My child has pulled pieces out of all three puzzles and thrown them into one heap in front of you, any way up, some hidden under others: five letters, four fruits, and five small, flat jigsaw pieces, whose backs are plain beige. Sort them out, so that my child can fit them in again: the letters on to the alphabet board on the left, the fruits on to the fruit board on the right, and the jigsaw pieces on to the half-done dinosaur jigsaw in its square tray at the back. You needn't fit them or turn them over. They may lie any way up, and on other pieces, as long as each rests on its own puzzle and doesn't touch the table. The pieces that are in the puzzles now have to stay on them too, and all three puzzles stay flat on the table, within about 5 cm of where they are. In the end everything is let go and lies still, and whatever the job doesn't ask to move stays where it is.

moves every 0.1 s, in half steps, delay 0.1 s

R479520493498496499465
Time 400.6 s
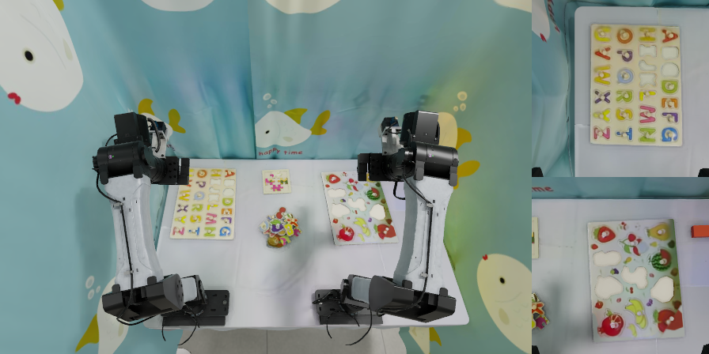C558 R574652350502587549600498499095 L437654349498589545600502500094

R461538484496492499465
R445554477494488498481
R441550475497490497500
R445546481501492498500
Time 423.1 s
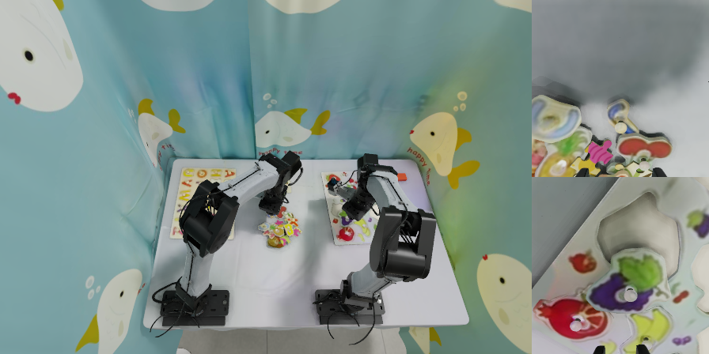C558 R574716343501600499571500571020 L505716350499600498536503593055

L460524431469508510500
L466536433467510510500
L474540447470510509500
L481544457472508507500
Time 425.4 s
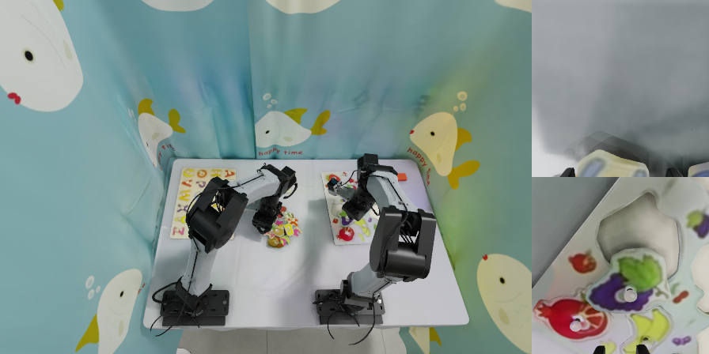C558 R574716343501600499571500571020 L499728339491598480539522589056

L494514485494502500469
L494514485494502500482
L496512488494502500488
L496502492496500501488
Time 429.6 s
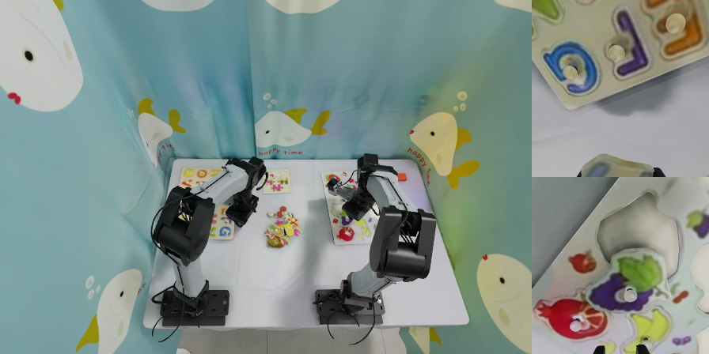C558 R574716343501600499571500571020 L476718339496599485549515586038

L426498506520526492490
L428500507520526492490
L432514506520526492490
L440526507522526493490
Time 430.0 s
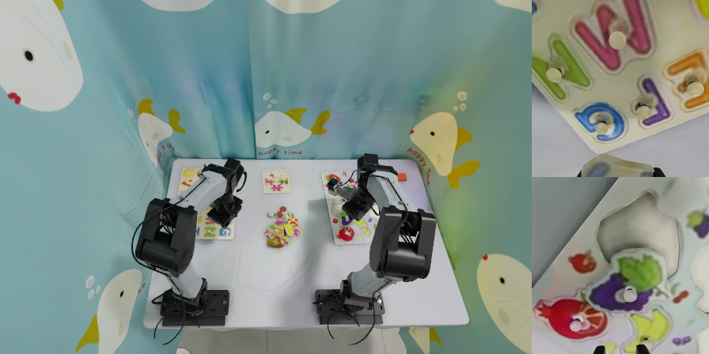C558 R574716343501600499571500571020 L465719339498600490556509583038

L461530508518522496505
L479526512516518497500
L493514519513512498500
L497510516511508498500
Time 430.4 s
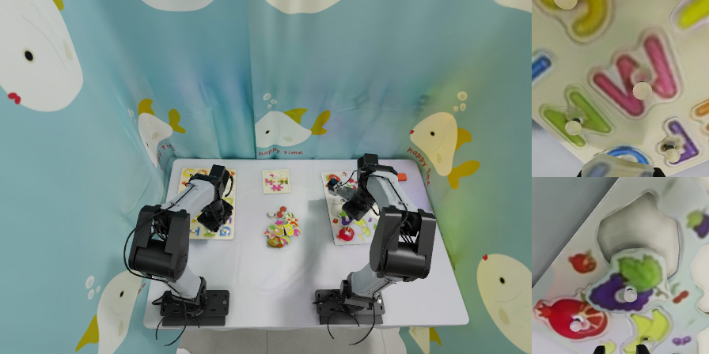C558 R574716343501600499571500571020 L460723339500600494562504578038

L497506509509504499500
L496504505
L497502503504502499514
L497500503504500501511
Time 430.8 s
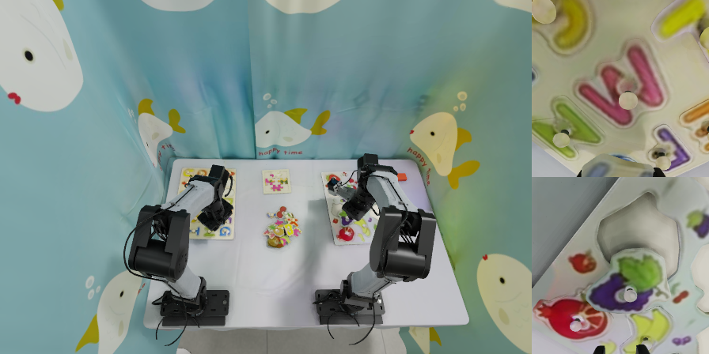C558 R574716343501600499571500571020 L460724340500600497563502577045

L496488501504500501507
L496476501
L512458496502494501482
L529438495504490499482
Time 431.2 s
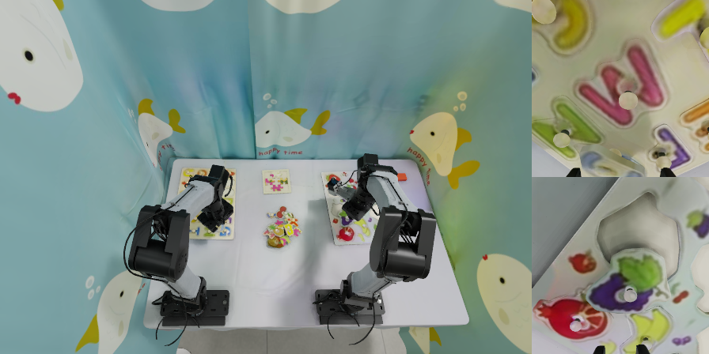C558 R574716343501600499571500571020 L460723339500600495563503577041

L555442506506484500490
L575458511504482499500
L581478515502478501500
L581490517499474502500
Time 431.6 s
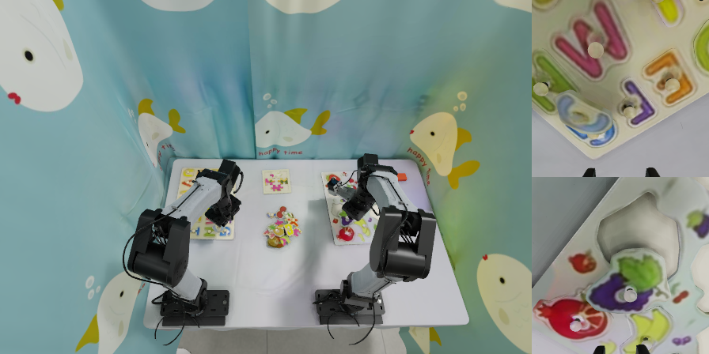C558 R574716343501600499571500571020 L473716342501600499560500580031

L582498520497472501500
L581496522499470502500
L583496522500470500500
L584494520500472500500
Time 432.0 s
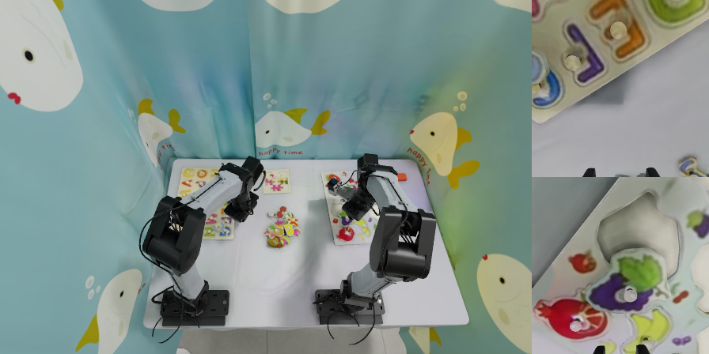C558 R574716343501600499571500571020 L485716345501600499553500585031

L576496518499474502500
L566496516499476502500
L553498512499478502500
L530498504499482502500
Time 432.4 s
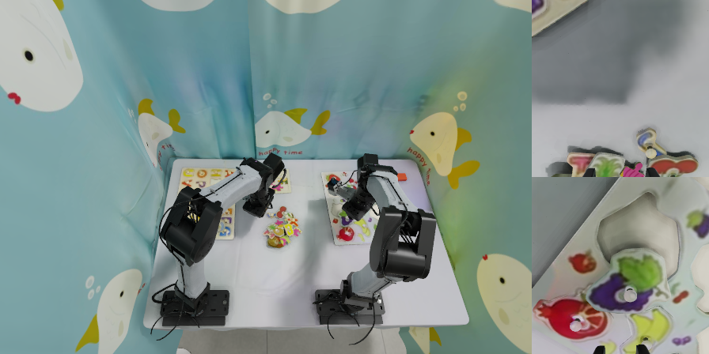C558 R574716343501600499571500571020 L498716349502600500545499589031

L525498502499484504500
L523498501499488504500
L526498505499490502500
L522500503499492502500
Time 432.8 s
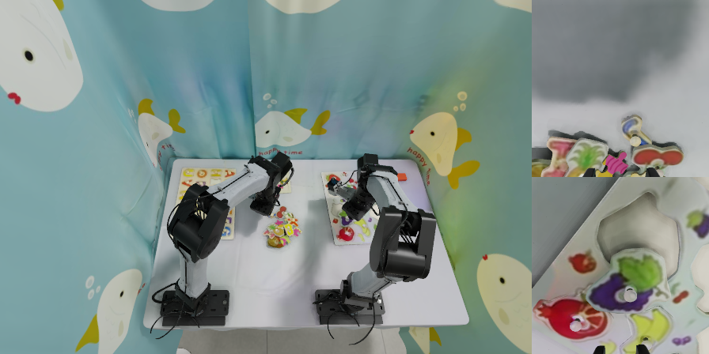C558 R574716343501600499571500571020 L501716349502600500541499591031

L518500502499492504500
L520500503497492503500
L520500503499492504500
L518500502499492502500
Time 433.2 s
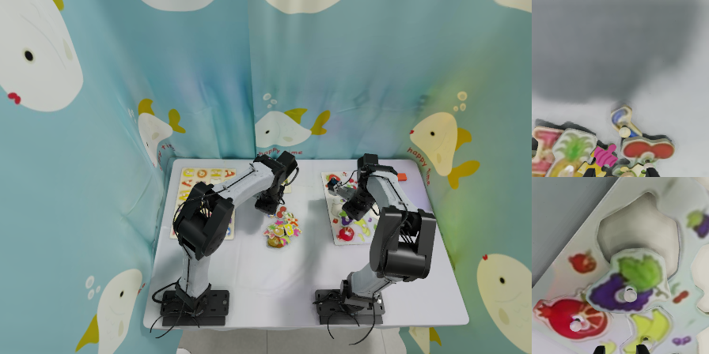C558 R574716343501600499571500571020 L505716351502600500538500592031

L511498498499494502500
L505498498
L503500497
hold
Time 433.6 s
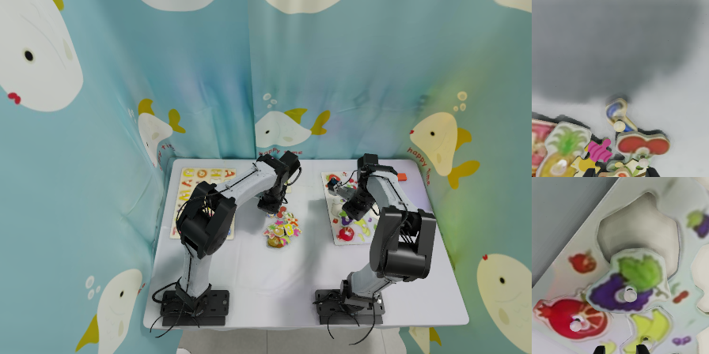C558 R574716343501600499571500571020 L505716351502600500537499593031

hold
hold
hold
hold
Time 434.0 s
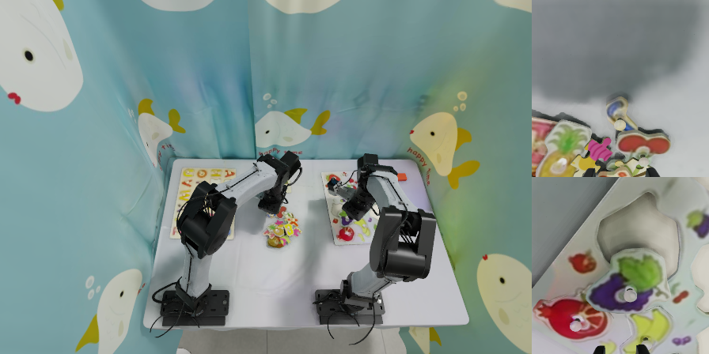C558 R574716343501600499571500571020 L506716350501600500537500593031

hold
hold
hold
hold
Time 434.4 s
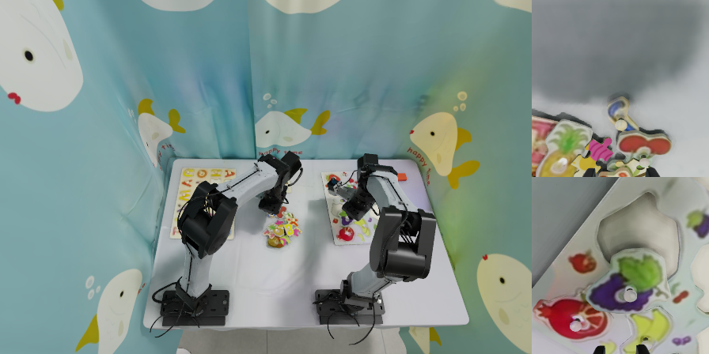C558 R574716343501600499571500571020 L506716350501600500536500593031

L499528497
L498558495
L498572495
L499574496
L503554503
L506536506
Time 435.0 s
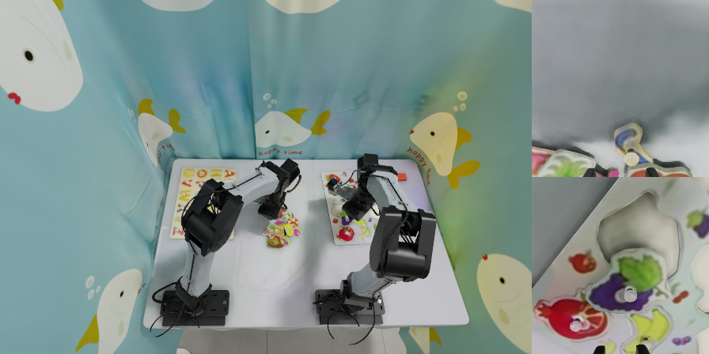C558 R574716343501600499571500571020 L505726349499600498536502593031

L504524506
L501518503
L498516499
L497514497
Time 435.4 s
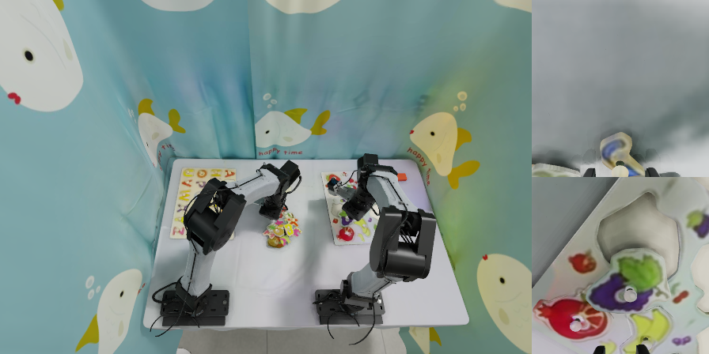C558 R574716343501600499571500571020 L506727351501600500536500593031

L496512494
L494512494
L494512494497500501474
L496510494497500501474
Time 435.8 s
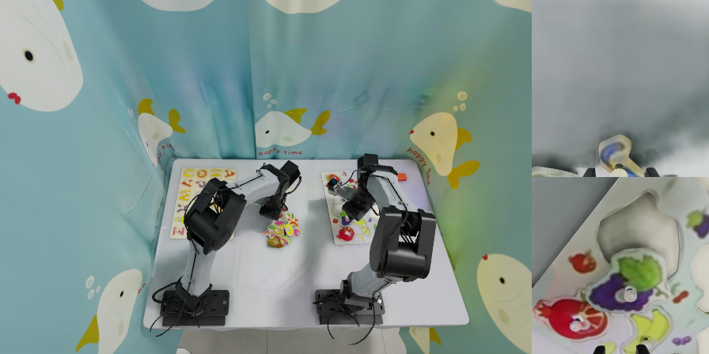C558 R574716343501600499571500571020 L506728350501600500536500593017

L499506497500500500489
L499506497
L492496499
L484486497
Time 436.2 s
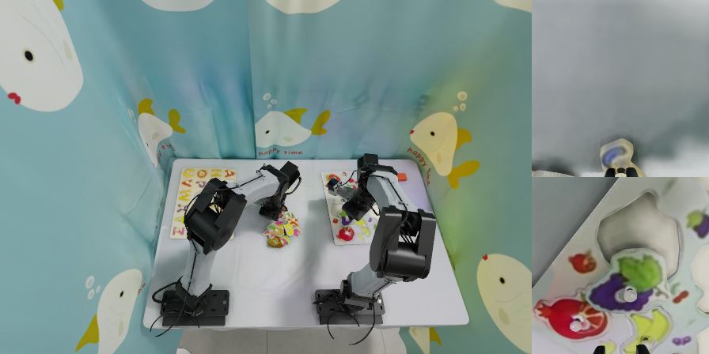C558 R574716343501600499571500571020 L506728350501600500536500593008

L480466497
L476446496
L464428500
L457410508
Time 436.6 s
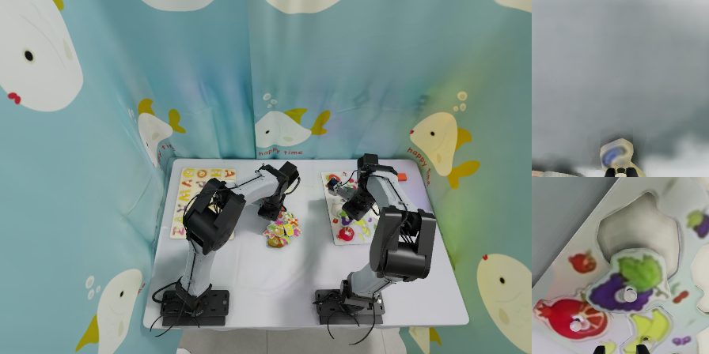C558 R574716343501600499571500571020 L503727349499600498535503593008

L468420512
L483438511504504495500
L496456505503506497500
L499466504503506497500
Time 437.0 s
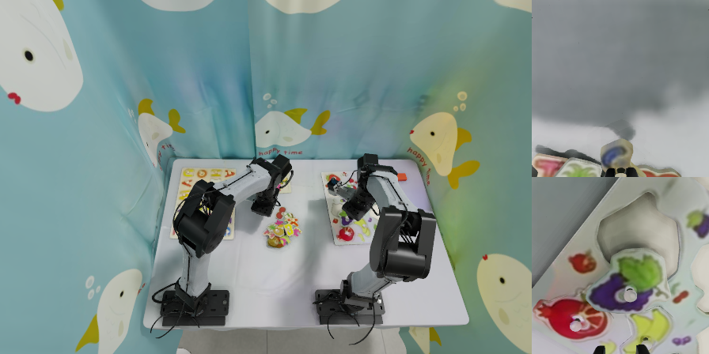C558 R574716343501600499571500571020 L499721350499600497535503594008

L502466507504504495500
L504466508506504496500
L504468508506502496500
L502474505504500495500
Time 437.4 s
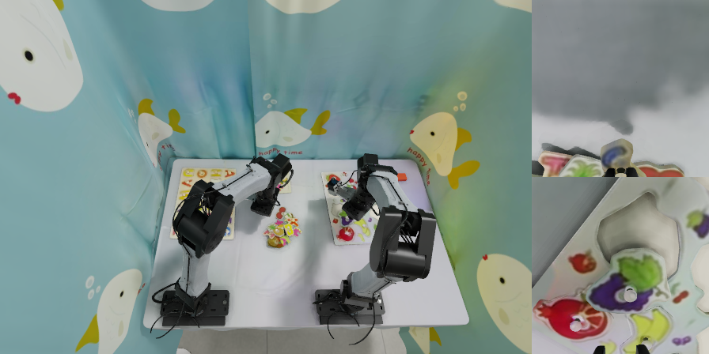C558 R574716343501600499571500571020 L499718350499600498537502593008

L499486504
L498498499
L501504498
L503504497
